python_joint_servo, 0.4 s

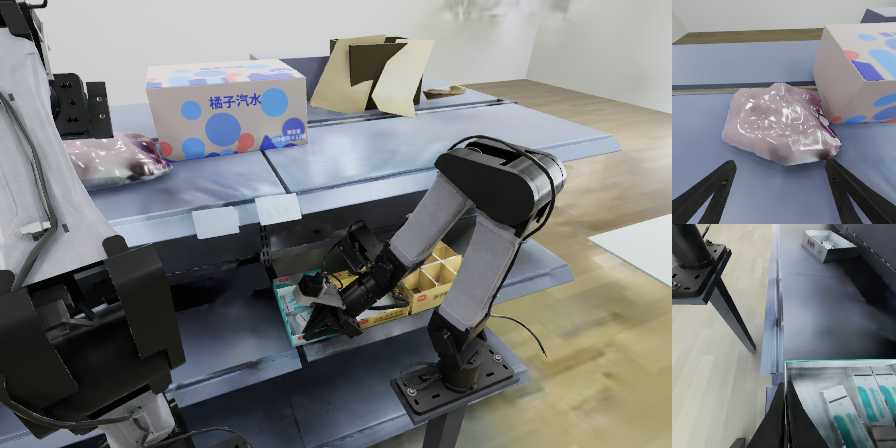R joints 21 81 17 6 -46 -55, 176 -23 31, 7 81 -58, 100 -4 7, 3. L joints 17 65 102 -69 16 11, 271 268 433, 85 0 -52, -2 -100 -2, 92. Camera -312 118 583, 79 -32 -52, -37 -93 0
right.servo_j([0.372, 1.408, 0.296, 0.104, -0.811, -0.961])
right.gripper.move(0.003)
left.servo_j([0.300, 1.136, 1.788, -1.212, 0.272, 0.185])
left.gripper.move(0.092)

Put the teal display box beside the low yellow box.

right.servo_j([0.375, 1.414, 0.293, 0.095, -0.838, -0.956])
right.gripper.move(0.001)
